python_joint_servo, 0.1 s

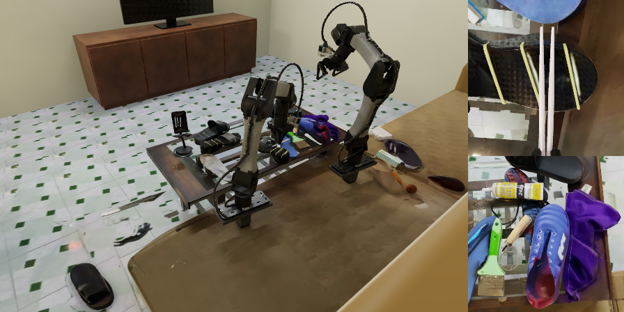R joints -12 78 99 -82 -7 -11, 287 -322 318, 49 2 -87, 1 -100 -1, 93. L joints -57 107 86 -69 0 24, 192 -9 106, 0 0 -100, -98 -17 0, 7. Camera -754 717 826, 73 -39 -56, -47 -88 -1
right.servo_j([-0.217, 1.364, 1.730, -1.434, -0.124, -0.194])
right.gripper.move(0.093)
left.servo_j([-0.988, 1.870, 1.504, -1.210, -0.003, 0.411])
left.gripper.move(0.007)

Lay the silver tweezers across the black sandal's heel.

left.servo_j([-1.003, 1.889, 1.456, -1.141, -0.007, 0.395])
left.gripper.move(0.000)
